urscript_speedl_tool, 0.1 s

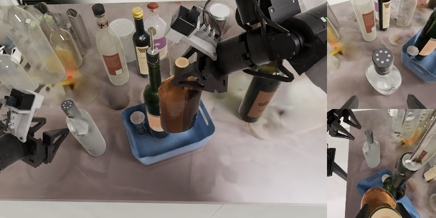R 16 366 302, -80 58 15, 18 0 98, 34. L -269 473 246, 36 57 74, 90 1 -44, 64. Camera 701, -3 85 52, 100 4 0

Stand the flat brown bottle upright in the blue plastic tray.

speedl(in_tool([-0.111, -0.010, 0.076, 0.00, -0.02, 0.05]), a=5) # right
rq_move(255) # right
speedl(in_tool([0.000, 0.000, 0.000, 0.00, 0.00, 0.00]), a=5) # left
rq_move(77) # left
